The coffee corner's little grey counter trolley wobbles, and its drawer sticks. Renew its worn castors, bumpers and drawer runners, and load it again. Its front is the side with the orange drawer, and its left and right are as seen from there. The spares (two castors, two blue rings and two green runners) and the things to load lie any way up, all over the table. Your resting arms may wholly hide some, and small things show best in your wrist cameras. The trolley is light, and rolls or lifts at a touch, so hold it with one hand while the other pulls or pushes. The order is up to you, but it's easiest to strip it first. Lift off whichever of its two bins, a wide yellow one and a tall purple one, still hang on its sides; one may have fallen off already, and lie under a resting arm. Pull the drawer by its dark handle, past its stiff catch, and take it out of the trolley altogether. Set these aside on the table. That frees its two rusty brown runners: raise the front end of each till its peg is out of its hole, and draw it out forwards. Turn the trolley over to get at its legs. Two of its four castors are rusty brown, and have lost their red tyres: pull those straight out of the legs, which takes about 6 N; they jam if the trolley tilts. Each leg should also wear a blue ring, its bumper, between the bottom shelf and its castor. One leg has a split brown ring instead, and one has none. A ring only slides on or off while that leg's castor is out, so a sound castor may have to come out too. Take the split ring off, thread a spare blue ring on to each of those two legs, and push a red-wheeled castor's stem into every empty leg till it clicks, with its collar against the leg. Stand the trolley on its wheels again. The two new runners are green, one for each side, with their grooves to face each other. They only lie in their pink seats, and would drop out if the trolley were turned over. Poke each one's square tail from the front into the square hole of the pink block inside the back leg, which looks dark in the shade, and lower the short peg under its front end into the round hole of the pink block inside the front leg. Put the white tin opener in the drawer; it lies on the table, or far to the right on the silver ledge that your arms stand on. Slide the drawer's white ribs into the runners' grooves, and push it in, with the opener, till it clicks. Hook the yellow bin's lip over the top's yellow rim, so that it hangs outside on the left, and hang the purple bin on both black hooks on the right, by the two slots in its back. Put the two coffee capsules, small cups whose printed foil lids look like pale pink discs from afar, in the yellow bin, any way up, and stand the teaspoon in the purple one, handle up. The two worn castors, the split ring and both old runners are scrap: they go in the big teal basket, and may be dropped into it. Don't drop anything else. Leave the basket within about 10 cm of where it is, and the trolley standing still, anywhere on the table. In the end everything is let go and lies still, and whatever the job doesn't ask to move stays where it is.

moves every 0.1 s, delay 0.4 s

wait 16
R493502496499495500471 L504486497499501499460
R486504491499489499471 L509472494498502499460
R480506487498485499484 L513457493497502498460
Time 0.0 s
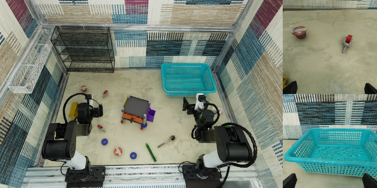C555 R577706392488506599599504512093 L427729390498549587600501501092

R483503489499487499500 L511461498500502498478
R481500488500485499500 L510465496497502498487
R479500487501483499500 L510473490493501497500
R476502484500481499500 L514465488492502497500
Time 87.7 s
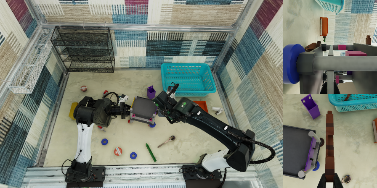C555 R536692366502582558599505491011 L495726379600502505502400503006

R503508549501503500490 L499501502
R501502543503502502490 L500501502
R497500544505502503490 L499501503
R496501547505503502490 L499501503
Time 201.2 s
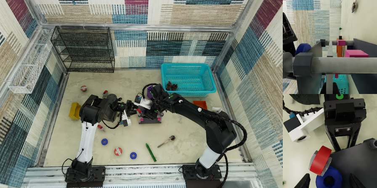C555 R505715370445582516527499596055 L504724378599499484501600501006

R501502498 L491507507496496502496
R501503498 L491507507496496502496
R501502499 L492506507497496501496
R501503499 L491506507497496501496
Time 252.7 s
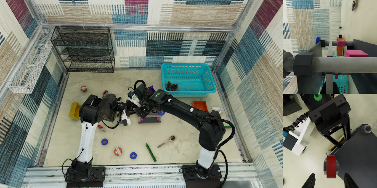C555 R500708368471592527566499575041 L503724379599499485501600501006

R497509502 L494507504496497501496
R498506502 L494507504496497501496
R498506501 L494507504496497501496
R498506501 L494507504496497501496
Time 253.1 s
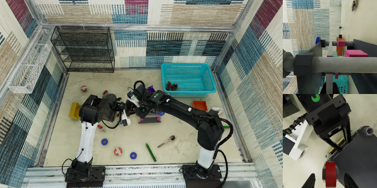C555 R499711368471592527567499575041 L503724379599499485501600501006

R499506501 L494507504496497501496
R499504500 L494507504496497502496
R500502500 L494507504496497502496
L494506504497497501496
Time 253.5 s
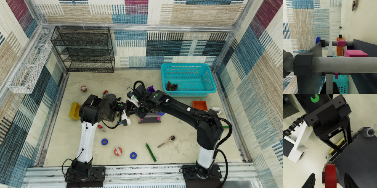C555 R499711369471591528567499574041 L503724379599499485501600501006

L494506504497497501496
L494506504497497501496
L494507504496497501496
L494507504496497501496
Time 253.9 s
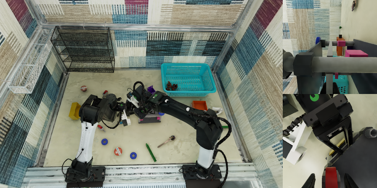C555 R498713369471592528567499574041 L503724379599499485501600501006

R500499500500500500460 L494507504496497501496
R500499500500500500460 L494507504496497501496
R500499499500500500481 L494507504496497501496
R500499500500500500481 L494507504496497501496
R500499500500500500481 L494507504496497501496
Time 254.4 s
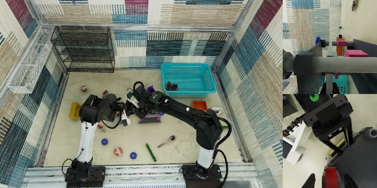C555 R498713369471592528567498574019 L503724379599499485501600501006

L494507504496497501496
L494507504496497501496
L494507504496497502496
L494507504496497502496
L494506504497497501496
L494506504497497501496
L494506504497497501496
L494507504496497501496
L494507504496497501496
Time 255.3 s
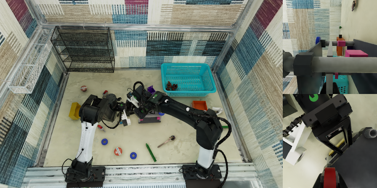C555 R498713369471591528567498574019 L503724379599499485501600501006

L494507504496497501496
L494507504496497501496
L494507504496497501496
L494506504496497501496
R500494500 L494507504496497501496
R501489499 L494507504496497501496
R501484499 L494507504496497501496
R501479499 L494507504496497501496
R501477499 L494507504496497502496
R501478499 L494507504496497502496
R501479499 L494506504497497501496
R501479499 L494506504497497501496
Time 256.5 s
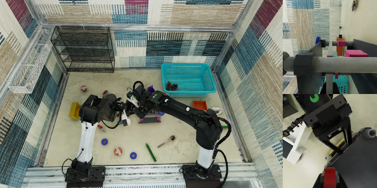C555 R498710369471592528567498574019 L503724379599499485501600501006

R501485500 L494506504497497501496
R501491500 L494506504496497501496
R501496500 L494507504496497501496
R500497500 L494507504496497501496
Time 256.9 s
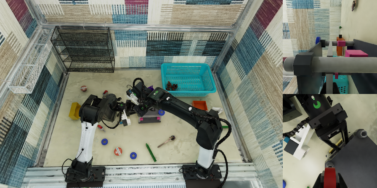C555 R498704369471592528567498574019 L503724379599499485501600501006

R499496501 L494507504496497501496
R498496502 L494507504496497501496
R498496502 L494507504496497501496
R498496502 L494507504496497501496
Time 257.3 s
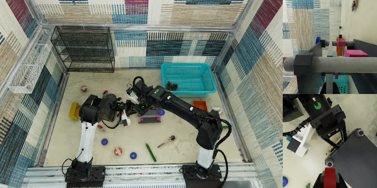C555 R499703368472592527567498574019 L503724379599499485501600501006

R499498501 L494507504496497501496
L494507504496497502496
L494507504496497502496
L494506504497497501496
L494506504497497501496
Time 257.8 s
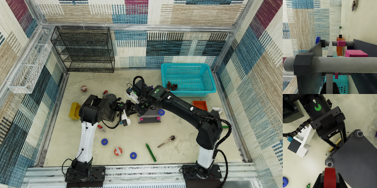C555 R498702369471592528567498574019 L503724379599499485501600501006

L494506504497497501496
R515497501 L494507504496497501496
R529493501500499501490 L494507504496497501496
R537492501 L494507504496497501496
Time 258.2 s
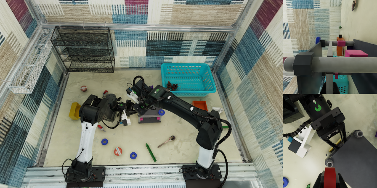C555 R498702369471592528567498574019 L503724379599499485501600501006

R545489500500497501490 L494507504496497501496
R545490498501495502490 L494507504496497501496
R539496494499494501490 L494506504496497501496
R539502493499493500490 L494507504496497501496
R535505494499493500490 L494507504496497502496
R534507493499493500490 L494507504496497501496
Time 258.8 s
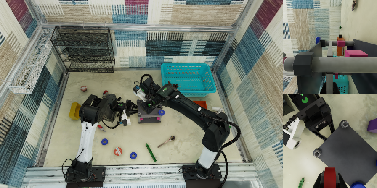C555 R510699371471591529568498573019 L503724379599499485501600501006

R524504495499494501490 L494506504497497501496
R518503495500494502490 L494506504497497501496
R515505495500494502490 L495507504496497501496
R516507494499495502490 L494507504496497501496
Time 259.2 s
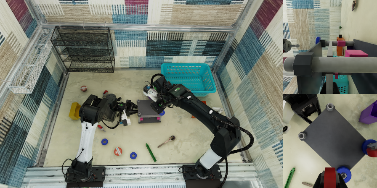C555 R523700370472592527567498575019 L503724379599499485501600501006

R513505496500496502490 L494507504496497501496
R510503497501496503490 L494507504496497501496
R509502496501496503490 L494507504496497502496
R509502496500496503490 L494507504496497502496
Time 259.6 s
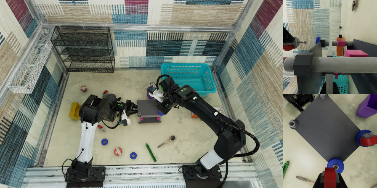C555 R529702370472592526565499576019 L503724379599499485501600501006

R509502497500496503490 L494506504497497501496
R507503496500496502490 L494506504497497501496
R505503495500497502490 L494506504497497501496
R502501495500497502490 L494507504496497501496
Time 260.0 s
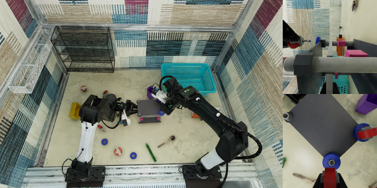C555 R532703370471592526564499577019 L503724379599499485501600501006

R501500496500497503490 L494507504496497501496
R501500497500498503490 L494507504496497501496
R502500497500498502490 L494507504496497501496
R501500497 L494507504496497501496
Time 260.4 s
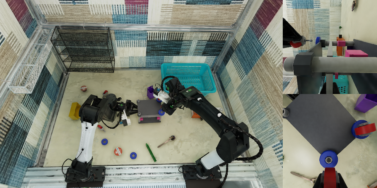C555 R533704370471592525563499578019 L503724379599499485501600501006

R500500498 L494507504496497501496
L494507504496497501496
L494507504496497501496
L494507504496497501496
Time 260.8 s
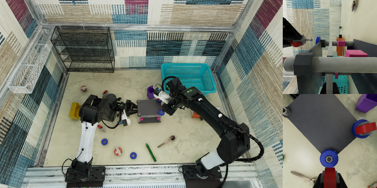C555 R534703369469592525562500578019 L503724379599499485501600501006

L494507504496497502496
L494507504496497502496
L494506504497497501496
L494506504497497501496
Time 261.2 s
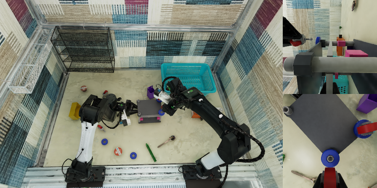C555 R534703369468592524561500579019 L503724379599499485501600501006

L494506504497497501496
R498502501 L494507504496497501496
R495503503 L494507504496497501496
R493505504501500500490 L494507504496497501496
R492507505 L494507504496497501496
R492509506 L494507504496497501496
R491510506 L494507504496497501496
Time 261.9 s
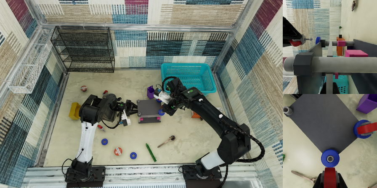C555 R533703369468591525561500579019 L503724379599499485501600501006

R492510505 L494507504496497501496
R494510503 L494507504496497501496
R495507502 L494507504496497501496
R496506501 L494507504496497502496
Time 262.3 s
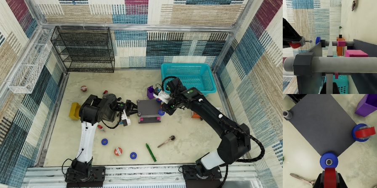C555 R532703371467590527561499579019 L503724379599499485501600501006

R496507501 L494507504496497502496
R496507501 L494506504497497501496
R497506501 L494506504497497501496
R499503502 L494506504497497501496
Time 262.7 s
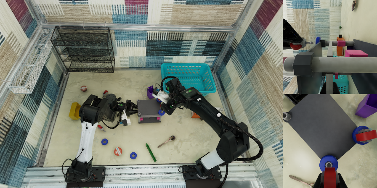C555 R532704371467591526561499579019 L503724379599499485501600501006

R500500502 L494507504496497501496
R501499502 L494507504496497501496
R500498501 L494507504496497501496
L494507504496497501496
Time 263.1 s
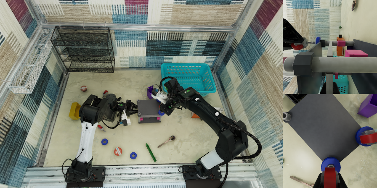C555 R531706371468591525561500579019 L503724379599499485501600501006

L494506504496497501496
L494507504496497501496
L494507504496497501496
L494507504496497501496
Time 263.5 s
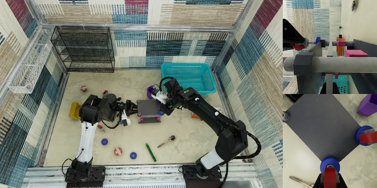C555 R531706371468591525562500579019 L503724379599499485501600501006

L494507504496497501496
L494507504496497501496
R500499501 L494507504496497502496
R500500500 L495507504496497502496
R500502500 L495506504497497501496
R500504500 L494506504497497501496
R500506500 L494506504497497501496
R501508500 L494506504496497501496
R501509499 L494507504496497501496
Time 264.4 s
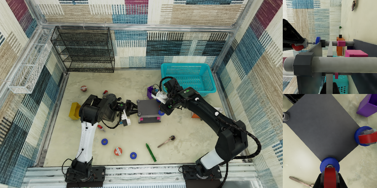C555 R531706371468591525562499579019 L503724379599499485501600501006

R502512498 L494507504496497501496
R503512497 L494507504496497501496
R503512496 L494507504496497501496
R503510497 L495507504496497501496
